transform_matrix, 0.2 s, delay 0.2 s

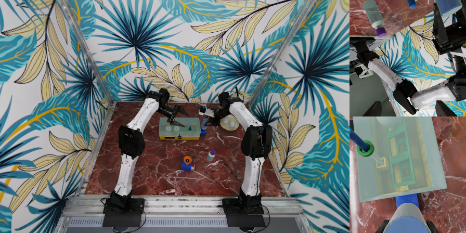R 448 -156 131, 9 54 -83, 98 -18 -1, 40. L 374 -11 246, -28 -89 -37, 82 -42 38, 59. Camera -106 55 889, 62 -1 -78, 0 -100 1
right matrix: 0.157 0.983 0.091 0.448 0.820 -0.181 0.543 -0.156 0.551 -0.011 -0.835 0.131; gripper: 0.040
left matrix: 0.490 0.824 -0.284 0.374 0.195 -0.422 -0.886 -0.011 -0.849 0.379 -0.368 0.246; gripper: 0.059

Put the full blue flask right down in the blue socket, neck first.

right matrix: 0.159 0.983 0.088 0.447 0.813 -0.181 0.553 -0.155 0.560 -0.017 -0.828 0.133; gripper: 0.030
left matrix: 0.489 0.824 -0.284 0.374 0.197 -0.422 -0.885 -0.011 -0.849 0.377 -0.369 0.246; gripper: 0.060
